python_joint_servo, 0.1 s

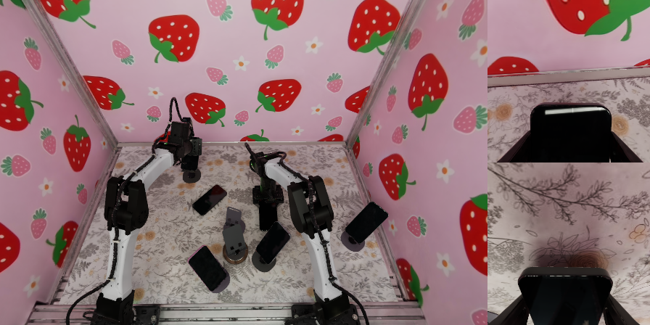R joints 22 132 104 -68 1 21, 389 -155 28, -9 -5 -99, 0 -100 5, 72. L joints -15 137 118 -22 -8 -6, 625 165 136, 76 -6 -65, -9 -100 -1, 71. Camera -120 -61 917, 64 0 -77, -1 -100 -1
right.servo_j([0.382, 2.309, 1.822, -1.183, 0.021, 0.371])
right.gripper.move(0.072)
left.servo_j([-0.269, 2.383, 2.051, -0.389, -0.136, -0.097])
left.gripper.move(0.071)

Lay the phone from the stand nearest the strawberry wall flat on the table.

right.servo_j([0.377, 2.341, 1.818, -1.188, -0.022, 0.362])
right.gripper.move(0.084)
left.servo_j([-0.270, 2.364, 2.052, -0.356, -0.138, -0.095])
left.gripper.move(0.030)
